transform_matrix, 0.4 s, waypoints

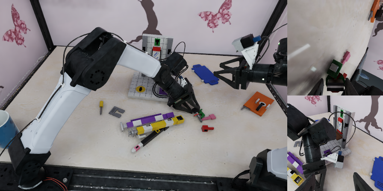R 319 -234 193, 52 79 -31, 84 -55 0, 59. L 292 -177 27, -24 -76 -61, -8 -61 79, 35. Camera -193 5 543, 72 2 -69, 5 -100 3
right matrix: 0.170 0.836 0.522 0.319 0.265 -0.549 0.793 -0.234 0.949 0.004 -0.315 0.193; gripper: 0.059
left matrix: 0.967 -0.085 -0.241 0.292 -0.241 -0.609 -0.756 -0.177 -0.082 0.789 -0.609 0.027; gripper: 0.035

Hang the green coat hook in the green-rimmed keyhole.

right matrix: 0.169 0.836 0.522 0.319 0.265 -0.548 0.793 -0.234 0.949 0.004 -0.314 0.193
left matrix: 0.967 -0.091 -0.237 0.293 -0.243 -0.602 -0.761 -0.179 -0.073 0.793 -0.604 0.028; gripper: 0.000
